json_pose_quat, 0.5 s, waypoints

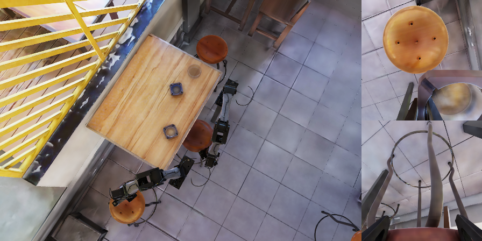R -74 60 -302, 24 -11 -96, 48 88 2, 91. L 231 610 -62, 8 24 -97, 95 -32 0, 12. Camera -44 398 1789, 12 -21 -97, -86 -50 0
{"right": {"position": [-0.074, 0.060, -0.302], "rotation": [0.132, 0.247, 0.960, -0.025], "gripper": 0.091}, "left": {"position": [0.231, 0.610, -0.062], "rotation": [0.075, -0.806, -0.579, -0.101], "gripper": 0.012}}

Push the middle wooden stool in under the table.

{"right": {"position": [-0.023, 0.006, -0.307], "rotation": [0.214, 0.156, 0.964, -0.039], "gripper": 0.092}, "left": {"position": [0.248, 0.555, -0.003], "rotation": [0.064, -0.855, -0.503, -0.109], "gripper": 0.000}}
